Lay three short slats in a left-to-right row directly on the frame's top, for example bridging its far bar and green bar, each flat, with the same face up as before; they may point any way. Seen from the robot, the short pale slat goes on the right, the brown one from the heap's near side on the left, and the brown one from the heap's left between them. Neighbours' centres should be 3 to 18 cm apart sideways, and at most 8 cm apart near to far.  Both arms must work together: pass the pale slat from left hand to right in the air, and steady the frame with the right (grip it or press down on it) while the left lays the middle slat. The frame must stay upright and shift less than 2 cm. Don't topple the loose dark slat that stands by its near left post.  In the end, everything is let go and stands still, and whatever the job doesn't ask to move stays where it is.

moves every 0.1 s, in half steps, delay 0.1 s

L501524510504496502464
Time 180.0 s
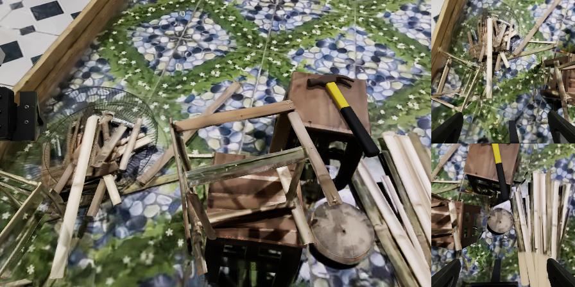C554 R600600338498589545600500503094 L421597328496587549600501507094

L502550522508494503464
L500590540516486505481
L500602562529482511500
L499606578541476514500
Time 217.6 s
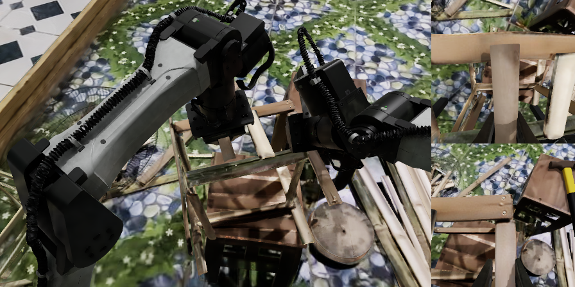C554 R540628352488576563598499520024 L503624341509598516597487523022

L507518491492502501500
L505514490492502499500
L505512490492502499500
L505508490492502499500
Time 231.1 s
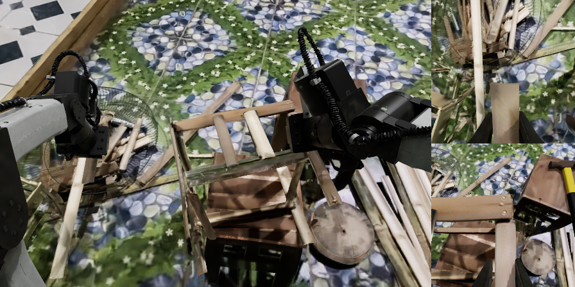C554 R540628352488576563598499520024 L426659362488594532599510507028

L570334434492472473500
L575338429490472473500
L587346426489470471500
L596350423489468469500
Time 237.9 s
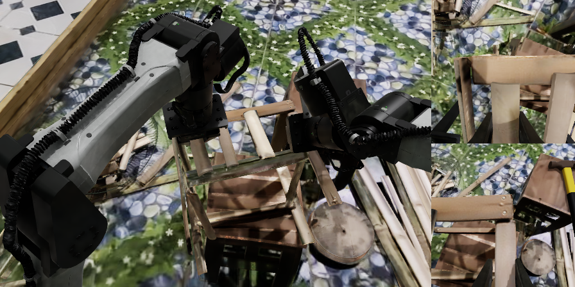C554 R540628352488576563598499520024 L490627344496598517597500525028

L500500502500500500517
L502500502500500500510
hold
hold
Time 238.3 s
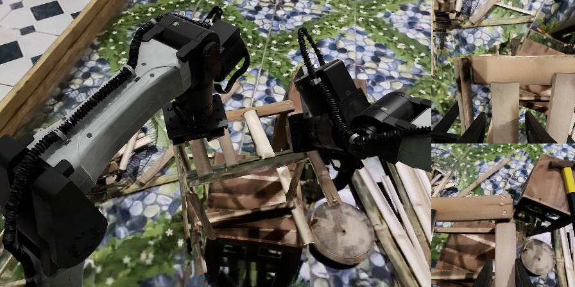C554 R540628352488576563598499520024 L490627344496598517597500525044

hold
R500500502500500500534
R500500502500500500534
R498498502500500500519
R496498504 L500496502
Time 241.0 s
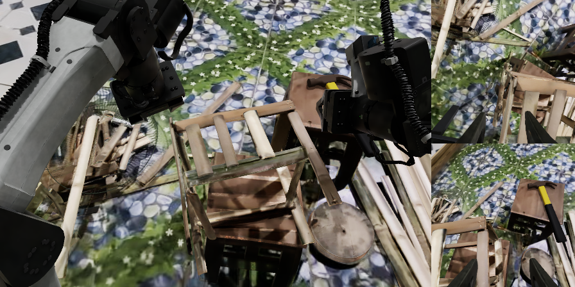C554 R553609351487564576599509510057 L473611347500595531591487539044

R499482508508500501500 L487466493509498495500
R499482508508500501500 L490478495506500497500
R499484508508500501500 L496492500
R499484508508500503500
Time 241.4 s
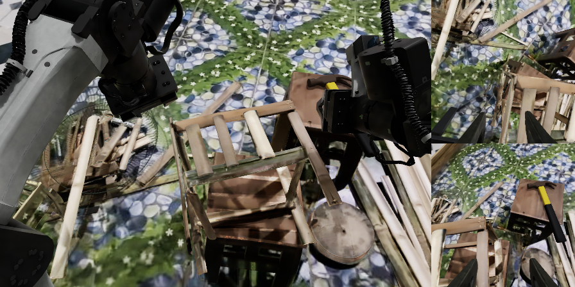C554 R553609352487564576599509510057 L471606346502593535590483539044

R497484508506500503500
R497486508506498503500
R497488508506498503500
R497488508506498503500
R495488508506498503500
R495488508506498503500
R495488508
R495488508
R495488508
R495488508
R495488508
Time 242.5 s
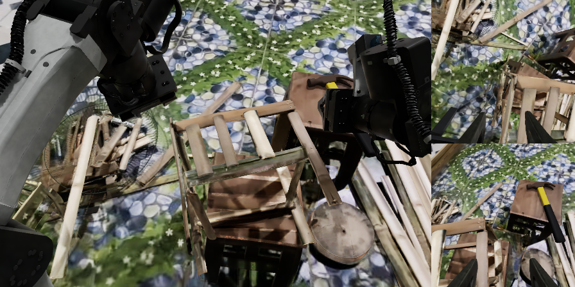C554 R553609351487563576599509510057 L471606346502593536590483539044

R495488508
R495490506
R498494504
R498496502
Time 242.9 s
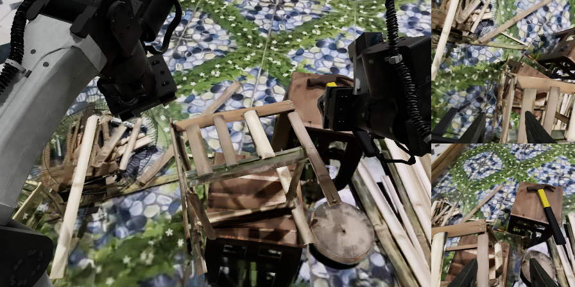C554 R553608352486562577599509510057 L471606346502593536591483539044

hold
hold
hold
hold
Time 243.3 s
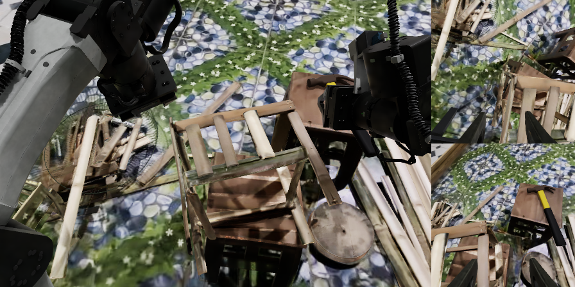C554 R553607352486561578599509510057 L471606346502593535591483539044

hold
hold
hold
hold
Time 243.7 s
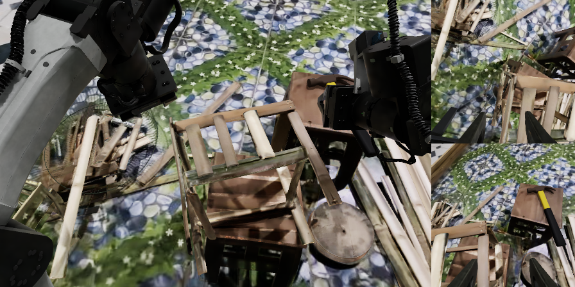C554 R553607353486561578599509510057 L471606346502594535591483539044

hold
hold
hold
hold
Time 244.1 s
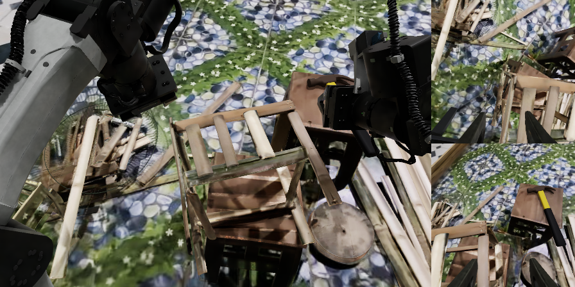C554 R553607352486561578599509510057 L471606346502594535591483539044

hold
hold
hold
hold
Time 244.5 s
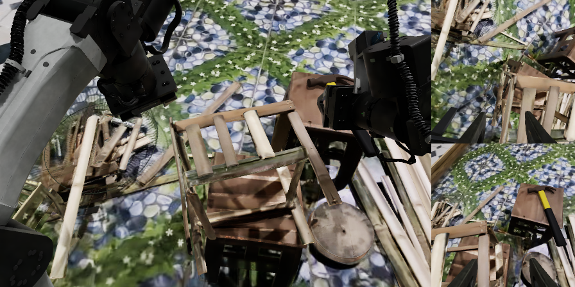C554 R553607352486561578599509511057 L471606346502594535591483539044

done
